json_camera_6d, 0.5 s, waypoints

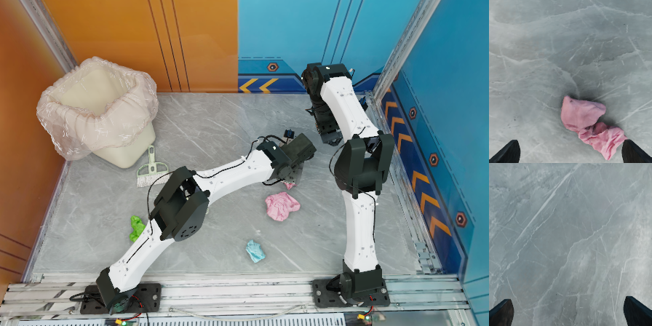R 272 -99 910, 38 44 81, 14 84 -52, 91. L 113 19 916, 12 4 99, 96 24 -13, 82. Camera 851, 2 -53 -85
{"right": {"position": [0.272, -0.099, 0.910], "rotation": [0.914, -0.315, -0.257, 0.144, 0.842, -0.520], "gripper": 0.091}, "left": {"position": [0.113, 0.019, 0.916], "rotation": [0.244, -0.970, 0.012, 0.962, 0.240, -0.127], "gripper": 0.082}}

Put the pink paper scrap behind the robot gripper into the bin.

{"right": {"position": [0.272, -0.099, 0.910], "rotation": [0.913, -0.315, -0.258, 0.144, 0.842, -0.520], "gripper": 0.091}, "left": {"position": [0.130, 0.026, 0.925], "rotation": [0.244, -0.970, 0.006, 0.960, 0.241, -0.141], "gripper": 0.082}}
